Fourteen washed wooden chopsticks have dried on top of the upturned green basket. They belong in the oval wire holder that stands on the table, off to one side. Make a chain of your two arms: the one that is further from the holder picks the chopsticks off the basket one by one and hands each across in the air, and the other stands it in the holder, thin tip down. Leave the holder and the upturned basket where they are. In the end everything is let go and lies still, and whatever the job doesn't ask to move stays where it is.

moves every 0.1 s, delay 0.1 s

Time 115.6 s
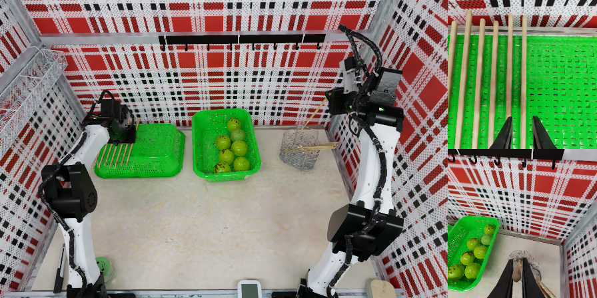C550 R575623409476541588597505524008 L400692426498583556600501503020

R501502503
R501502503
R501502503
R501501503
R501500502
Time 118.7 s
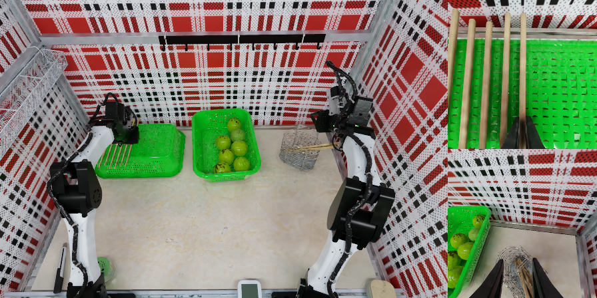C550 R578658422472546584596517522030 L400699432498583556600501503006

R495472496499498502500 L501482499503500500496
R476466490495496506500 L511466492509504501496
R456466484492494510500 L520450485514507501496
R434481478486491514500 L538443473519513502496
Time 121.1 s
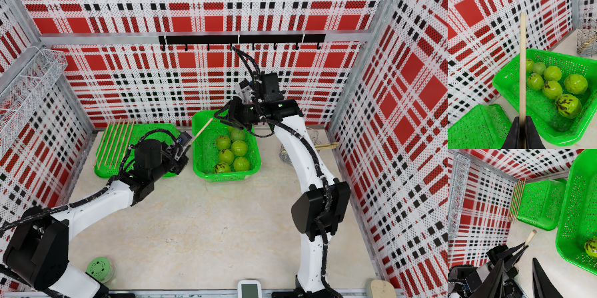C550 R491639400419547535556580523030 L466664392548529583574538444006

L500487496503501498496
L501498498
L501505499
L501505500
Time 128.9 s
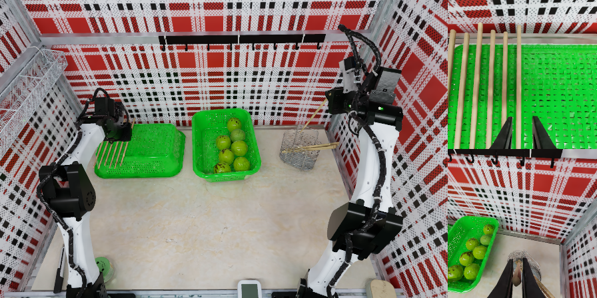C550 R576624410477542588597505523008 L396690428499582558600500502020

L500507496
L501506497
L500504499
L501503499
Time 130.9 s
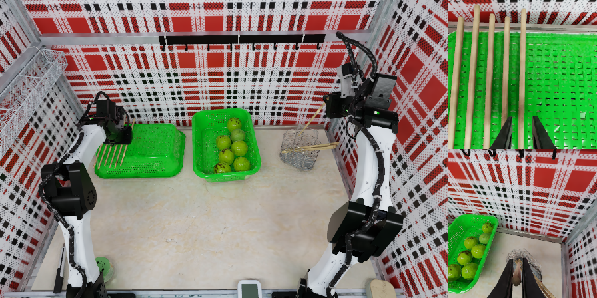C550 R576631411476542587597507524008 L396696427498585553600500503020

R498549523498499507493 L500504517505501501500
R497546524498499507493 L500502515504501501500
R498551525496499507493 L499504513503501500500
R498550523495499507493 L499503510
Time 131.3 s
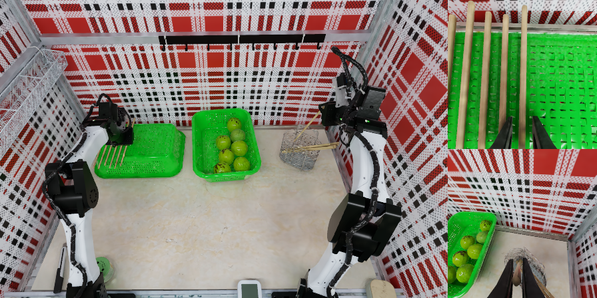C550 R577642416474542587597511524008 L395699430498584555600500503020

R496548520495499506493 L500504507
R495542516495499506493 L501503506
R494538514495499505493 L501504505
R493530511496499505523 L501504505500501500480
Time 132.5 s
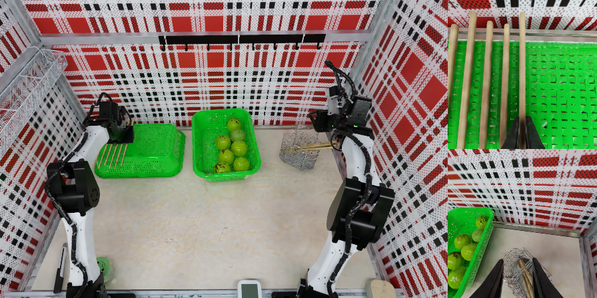C550 R576657422470545584595519524030 L395699432497583556600501504006

R456463484492494510500 L525449484514508502496
R434474477487492513500 L542441472520514503496
R423482472484490516500 L559433471526519503496
R423480469484491516500 L568428473531522503496
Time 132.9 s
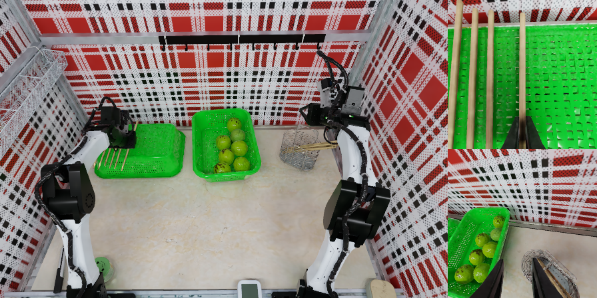C550 R563652421461549578592529528030 L402697424501581558600502496006

R427475468485492516500 L569425478534523503496
R429470468486493516500 L566427478535522503496
R430468468486493516500 L564430476535522503496
R430469468486493516500 L564433473534521502496
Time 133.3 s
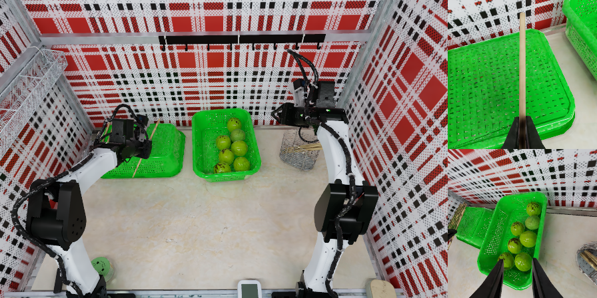C550 R538650415445554564582548531030 L424687412514568572596509473006

R430472469485493517500 L564432472534521502496
R430477470484493517500 L564431470533521501496
R431481472483493517500 L563432468533521501496
R437486477483493515500 L558434469532519501496
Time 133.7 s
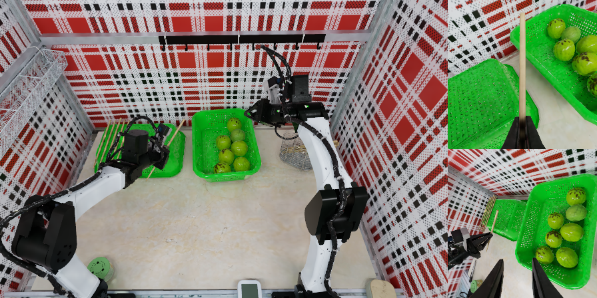C550 R513643406431551551570564531030 L447678402531551580586520453006

R442490481483494514500 L552438470530517500496
R457494486486496511500 L538444477526513499496
R469494488489498508500 L526450482522509498496
R485492493494499505500 L511456490517504497496
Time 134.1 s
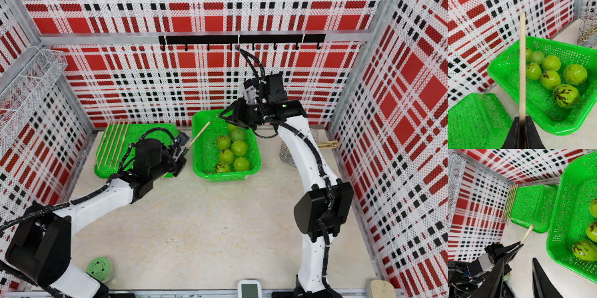C550 R494641401421548537559576526030 L465670393547537580574533442006

R495490497497500503500 L502461493513501497496
R500491499 L498465495511500496496
R501493499 L497467495510499496496
R501496498 L497467494509499496496
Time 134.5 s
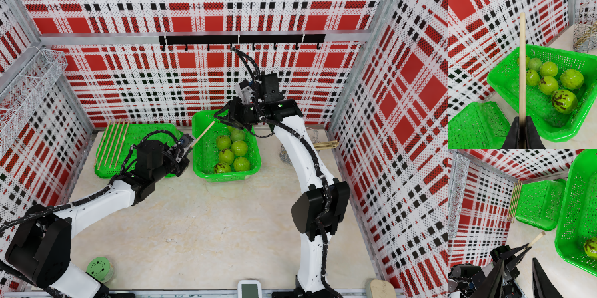C550 R491640400419547535556579523030 L467668392549533581572537441006

R502497498 L496468494509499496496
R502497498 L497471495508499496496
R501497499 L498480497505500497496
R501498500 L499493499
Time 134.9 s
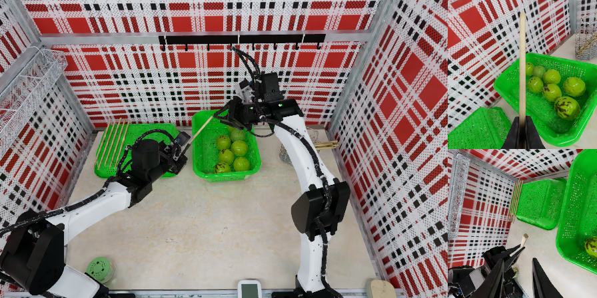C550 R491639399419547535556580523030 L466660391549526583573539444006

L500502500
L500504500
L500504500
L500504500
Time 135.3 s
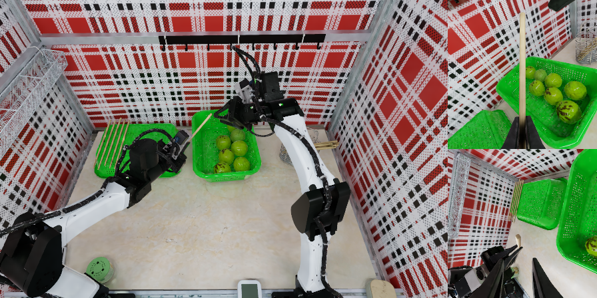C550 R491639399419547535556580523030 L466659391550524583574539445006

L500504500
L500504500
L500504500
L499504500
L500504500
L500503500
L500503500
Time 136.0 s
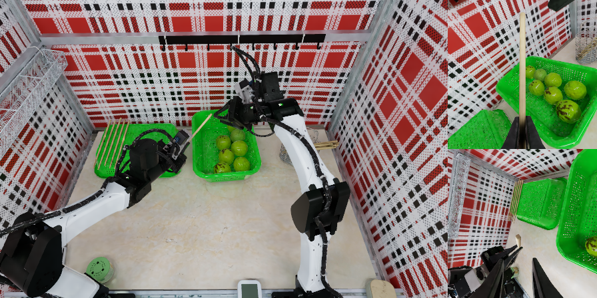C550 R491639399419547535556580523030 L466659391549525583574539445006

L500502501
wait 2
R493504503
R486508506
R480513511
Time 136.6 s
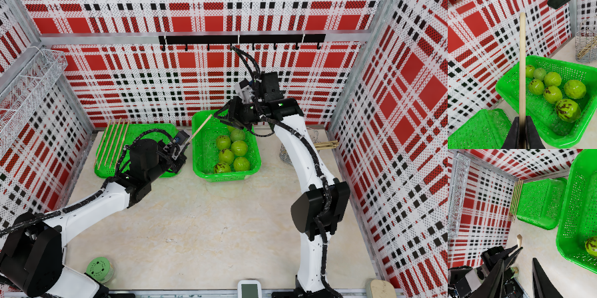C550 R491639400419547534556580523030 L466659391549525583574539445006

R474516513
R475514514
R478509514502503501500
R484502513503504501500
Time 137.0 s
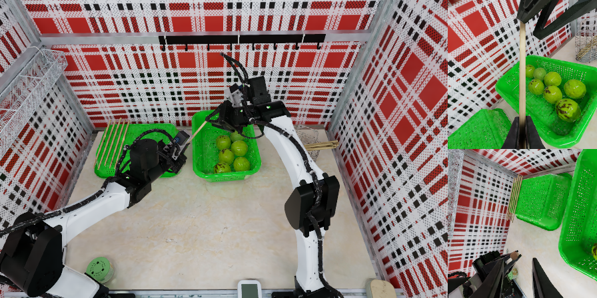C550 R484646402418549531556580523030 L466660391549525583574539444006

R488498511503504501500
R493497509502504501500
R496497508502503501500
R498496506501503501500
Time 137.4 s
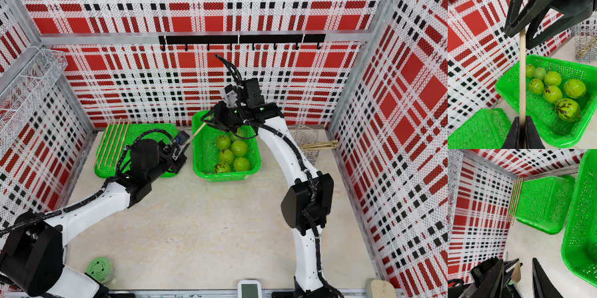C550 R480647403418548533556580523030 L466660391549526583574539444006

R498496505501503501500
R498496505
R498497504501502500470
R498497503501502500470
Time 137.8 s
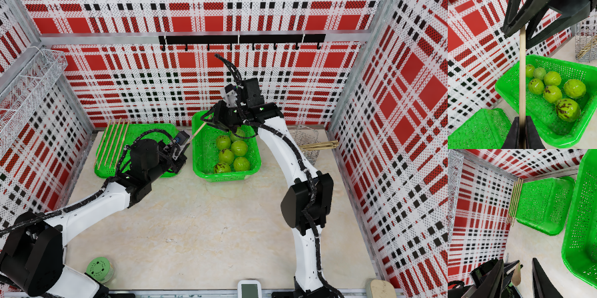C550 R480647404419547534556580523021 L466660391549526583574539444006

R499498502501501500489
R499499501501501500493
R499499501501501500493
R500499501501501500493
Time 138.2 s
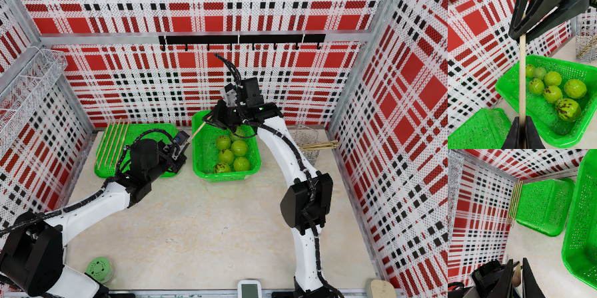C550 R480647405419547535556580523008 L466660391549526583574539445006

hold
hold
hold
hold
hold
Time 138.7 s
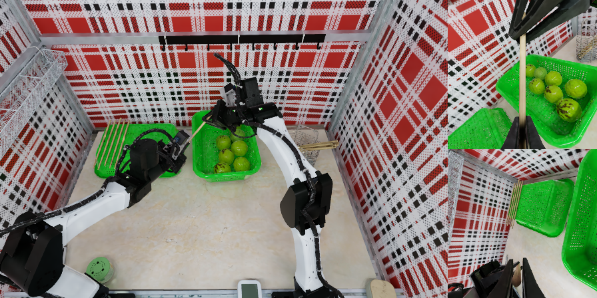C550 R480647405419547535556579523008 L466660391549526584574539445006

L501499499
R501498499 L501498499
R501498499 L502498499
R501498499 L502498499
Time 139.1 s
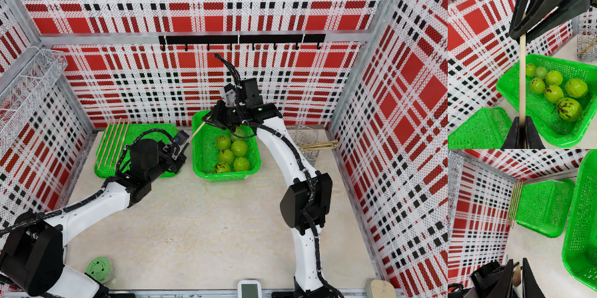C550 R479647405419547535556580523008 L466660391548526584574539445006

R501498499 L502498499
R501498499 L502498499
R501498499 L502498499
R501498499 L502498499
R501498499 L502498499501501500516
R501498499 L502498499501501500516
R501497499 L501498499501501500512
R501498497 L497498501
R501498497 L497498501
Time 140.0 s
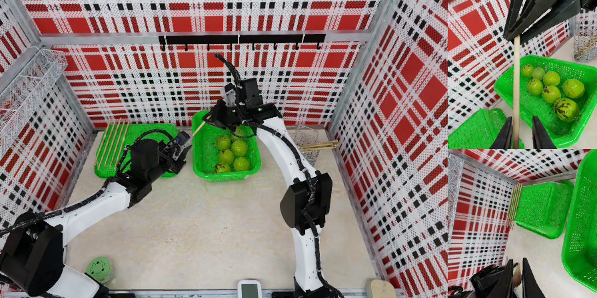C550 R480647406419547536556580522008 L467660391550526583573538444020

R500499497 L497498501
R507496497501500499493 L491489493500497500500
R514494497502500497493 L484481485498496500500
R529489497505502494493 L464489494491489499500
R541487497507503491493 L447502508485483497500
R559483499510506487493 L435521523478478497500
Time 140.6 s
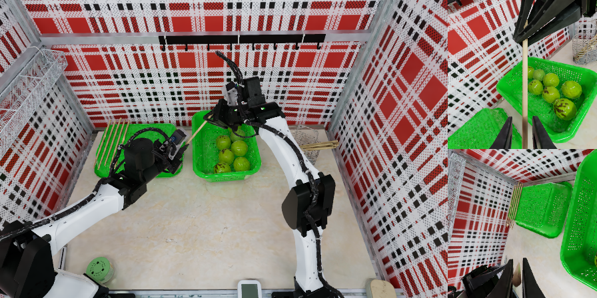C550 R483644405420547538558578525008 L463654388549525584575537445020

R569481499512507484493 L430537528473476497500
R574482498513508482493 L433544527471477497500
R576482498514507481493 L435548526470477497500
R576482498514507480493 L435549524469477496500
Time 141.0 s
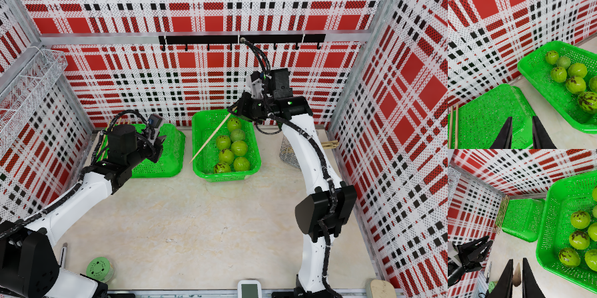C550 R504636405431550552569566528008 L442658399530539587588524459020

R576482498514506480493 L435546522470478495500
R576484499514506480493 L436545520470478495500
R576486499514506480493 L436545518470478495500
R576489501515506479493 L438546517470478495500
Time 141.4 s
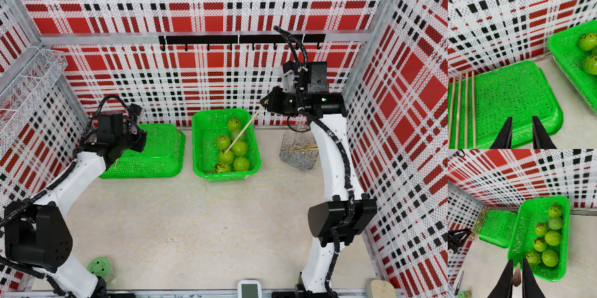C550 R529628406446552566582548530008 L421666410513557581596512476020

R576490502515506479493 L438547514469478495500
R575494504515506479493 L446548509472481495500
R574497508515506480493 L453549505475484496500
R565500511514505482493 L462552501479488497500
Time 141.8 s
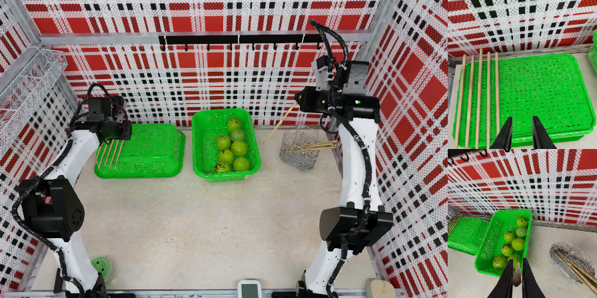C550 R555624406462549579592527527008 L403674421502572569600503493020

R558500512513504483493 L467551502483491498500
R542499510511502486493 L474547501487494499500
R531497508509501489493 L479541501490495499500
R517497506507500493493 L487528498492497500500
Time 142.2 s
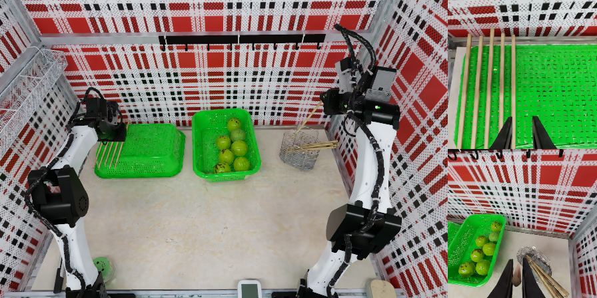C550 R573624408475545586597511523008 L393686424499580561600501501020

R508497504505499495493 L492518497494498500500
R503499503503499497493 L494511496495498500500
R503499503 L494511494495498500500
R502501502 L494513493495498500500
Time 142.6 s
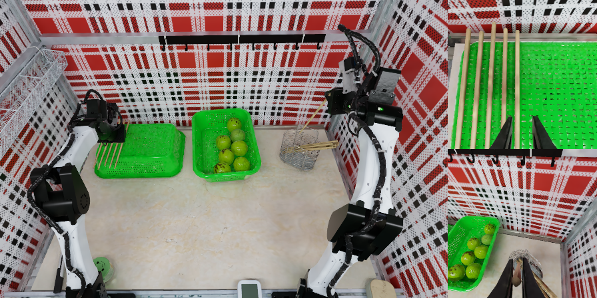C550 R575623409477542588597506523008 L392688426499580560600501501020

R503502502 L494515492494498500500
R502503502 L495515493494498500500
R502503501 L496514494495499500500
R501503501 L498509496496499500500
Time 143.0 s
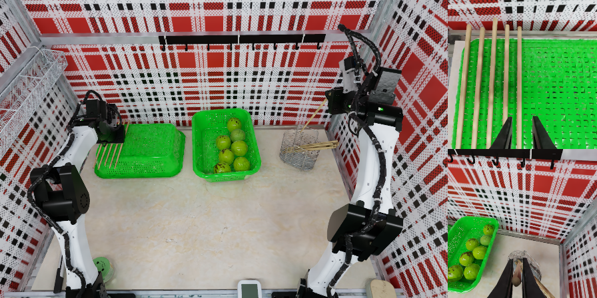C550 R576623409477541588597504523008 L391690425498582558600500502020

R501503501 L499503498
R500502501
R500502501 L499497501
R499502501 L499497501
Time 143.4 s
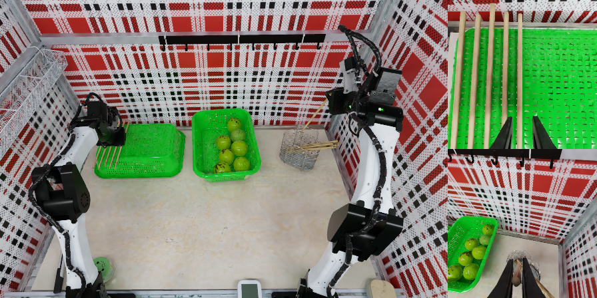C550 R576623409477541588597504523008 L391692424499584555600500502020

R500502501 L499497502
R500502501 L500497502
R500502501 L500497501
R500502501
R500502501
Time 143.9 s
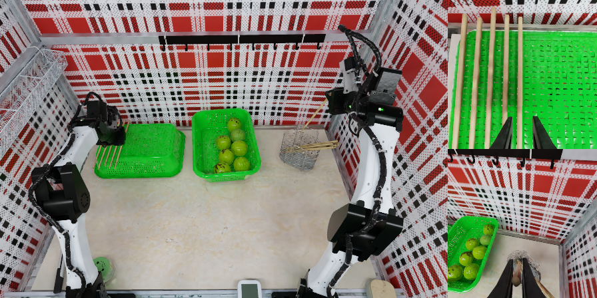C550 R576623409477541588597504523008 L391692424499583555600500503020

hold
R500512505499500502493 L499505503
R500521509 L499511506
R500535513499500504493 L498515510
R499537516500500505493 L498517512
R497537518501499506493 L498514513
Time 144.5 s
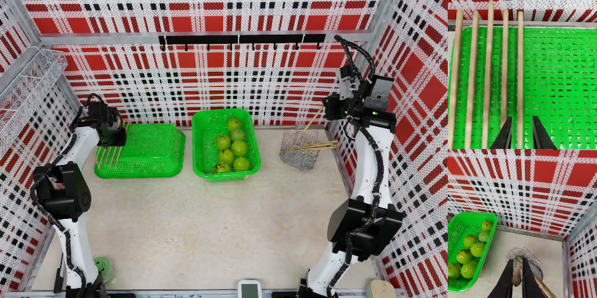C550 R576634412476544586597508523008 L391695425499584554600500503020

R496531520502499506493 L498510513503500501500
R497529521502499505493 L498505513504500501500
R498532522500499505493 L498503512504500501500
R498533520499500505493 L499504509
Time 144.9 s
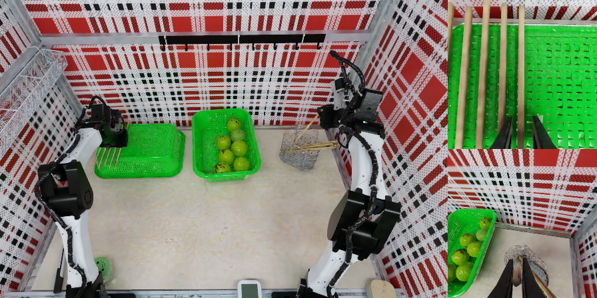C550 R577646416473544586596513523008 L391699427498584554600500503020

R497530517498499505493 L499504507
R495524514499499505493 L500504504
R494520513499499504493 L500504504
R494514509499499503523 L500504503500500500480
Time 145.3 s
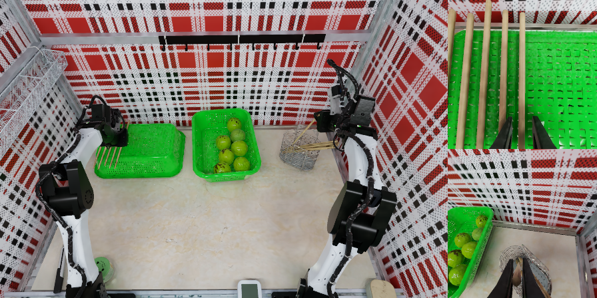C550 R578655420472545585596517523008 L390699428498583556600500503020

R494509507499499503523 L500504503500500500480
R493506505499499502518 L501504502500500500494
R493505504 L501504500
R494506503 L501504500
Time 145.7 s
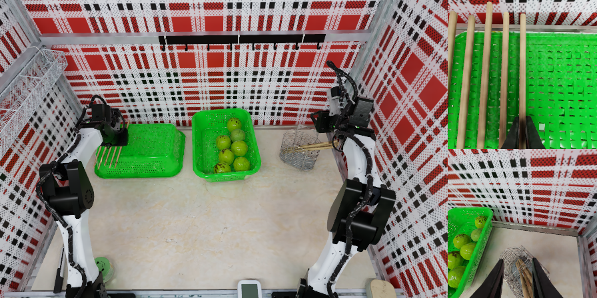C550 R578657421471544585596517523029 L390699429498583556600501503006

R494506503 L501504500
R495491501 L501492499502500500496
R498475498498499502500 L501480498503500500496
R478466491495497506500 L514464491509504501496
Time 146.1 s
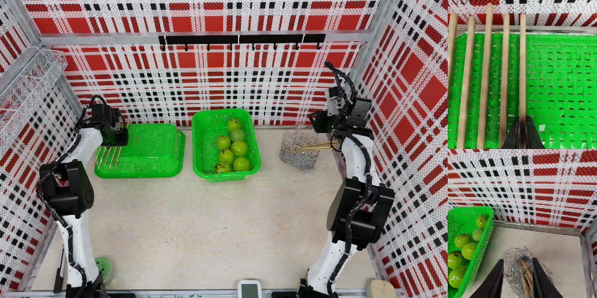C550 R576657422470545584595519524030 L390699429498582557600501503006

R456464484492494510500 L528448483514508501496
R435478477486492513500 L547441473520514503496
R424485472483491515500 L564433472525519504496
R425482469483491516500 L573432474530523505496
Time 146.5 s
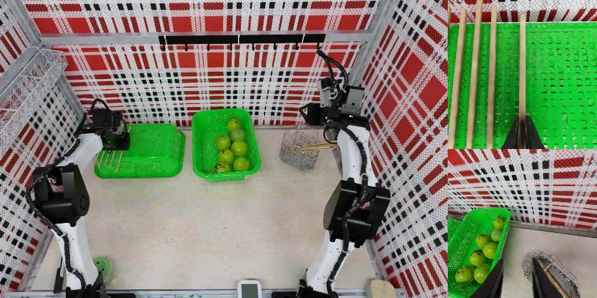C550 R563651421461548578591529528030 L397695421500580560600502498006

R429477468484492516500 L574433477531524505496
R431473468485493516500 L570438477531524504496
R431472468485493516500 L569440476531524504496
R430475468484493516500 L570440473531524504496
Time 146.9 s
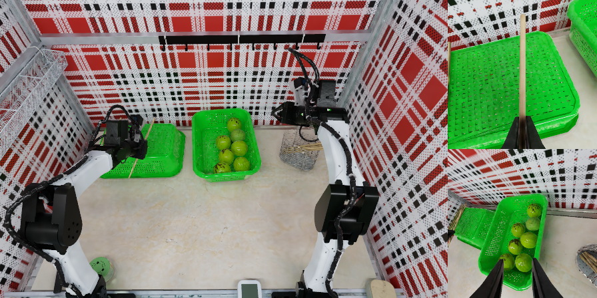C550 R538649415445553564582547532030 L421685411513566574597509476006

R430477469484493516500 L571439471531523504496
R431481472483493516500 L571438470531523503496
R432485474482493516500 L568439468531522503496
R438489478482494515500 L561443469529520503496
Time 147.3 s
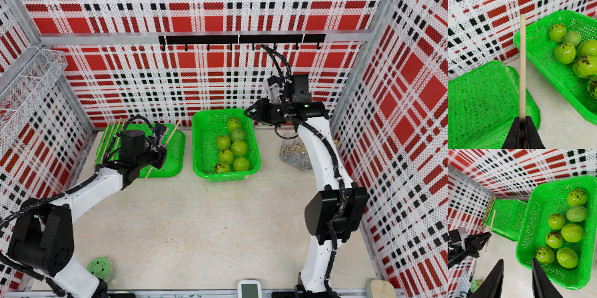C550 R513642406430551551570564532030 L445676401531549581587520455006

R444493481483495514500 L556445470528519503496
R459494485486497511500 L542451477524514502496
R470492489489498508500 L530456482520510501496
R486490495494500505500 L513464489515505500496
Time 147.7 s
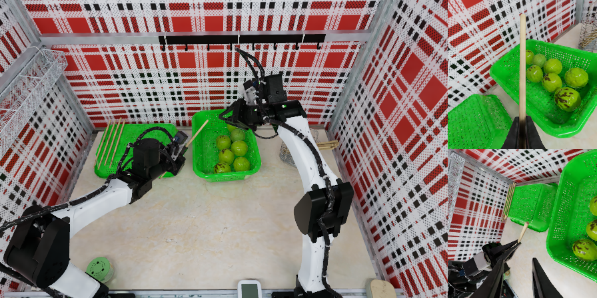C550 R494642400421549537559576526030 L464668393547535581576532443006

R495490498498500503500 L503469492512502499496
R501493498 L498473494509501499496
R502495498 L497475493508501499496
R502495499 L498475493507501498496
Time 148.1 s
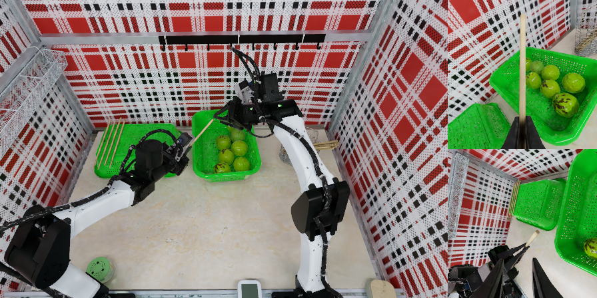C550 R491640400419547535556579523030 L467666393548531582574536443006

R502495499 L497475493507501498496
R502495499 L498477494506501498496
R502496499 L499485496504500499496
R502499499 L500496499
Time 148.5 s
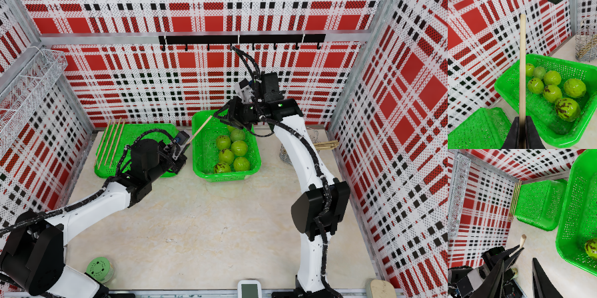C550 R491639400419547535556579524030 L466660391549525583574538445006

L501504500
L501505500
L501505500
L501505500
